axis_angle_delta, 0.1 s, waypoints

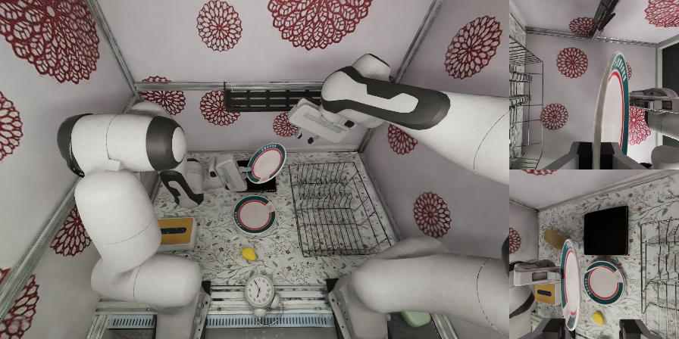R 398 -127 422, 1 48 -88, -1 -88 -48, 39. L 396 65 253, 0 -97 24, 1 24 97, 4. Camera -136 47 897, 64 0 -76, -2 -100 -1

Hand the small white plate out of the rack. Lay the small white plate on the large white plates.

right position: 0.0 -4.9 0.6; rotation: -0.66 0.30 0.69 0.3; gripper: 4.0
left position: -1.6 1.9 -4.1; rotation: 1.00 -0.04 -0.06 13.2; gripper: 0.0
